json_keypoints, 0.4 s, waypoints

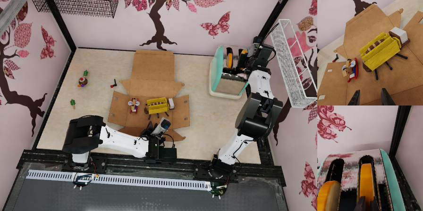R 525 -450 226, 87 -11 -49, -13 -99 0, 7. L 170 -3 120, 94 3 -33, -16 -83 -53, 27. Camera -184 -35 915, 50 1 -87, 6 -100 2
{"right": {"points": [420.6, -436.6, 284.9, 526.3, -436.3, 226.4, 522.9, -463.2, 226.4]}, "left": {"points": [57.4, -6.5, 159.9, 166.6, -22.2, 107.3, 174.1, 16.9, 132.1]}}

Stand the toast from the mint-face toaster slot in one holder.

{"right": {"points": [414.6, -435.5, 375.5, 519.2, -438.1, 315.8, 516.6, -459.1, 315.8]}, "left": {"points": [57.4, -6.5, 159.9, 166.7, -21.9, 107.4, 174.1, 16.7, 132.0]}}
